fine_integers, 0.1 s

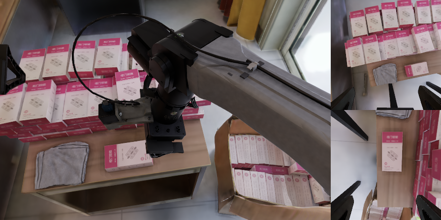R 259 49 166, -8 31 -95, 98 20 -1, 92. L 274 299 325, 48 1 -88, 1 -100 -1, 92. Camera 52 -5 609, 51 6 -86, 6 -100 -3
25896,4931,16558,-18118,-22209,-2847,9155,27402,29926,32535,-30292,-79,-7780,9207

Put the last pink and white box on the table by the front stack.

done
